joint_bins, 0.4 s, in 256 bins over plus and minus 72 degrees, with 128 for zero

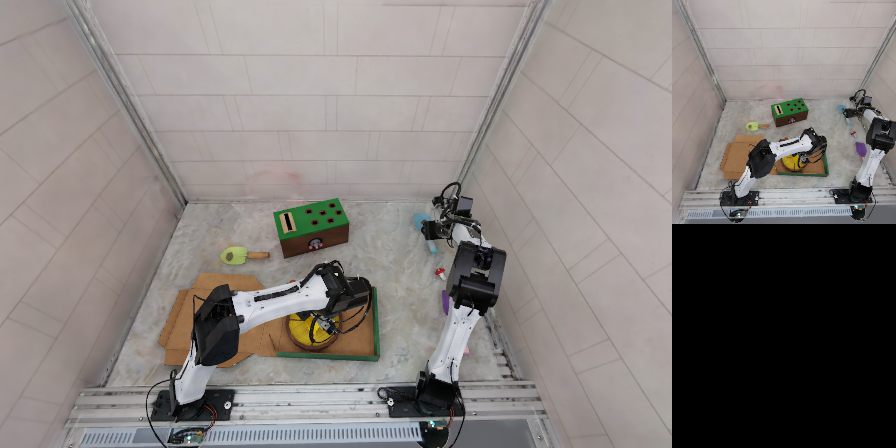R joints -19 126 96 -24 -20 -21, 541 -432 68, 62 14 -77, -16 99 5, 59. L joints -65 121 105 -92 -41 63, 248 35 141, 51 48 -72, 70 -72 2, 23. Camera -122 -58 893, 64 -2 -77, -2 -100 1

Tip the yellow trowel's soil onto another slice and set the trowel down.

128 128 128 128 128 128 165 144 116 128 140 149 150 0
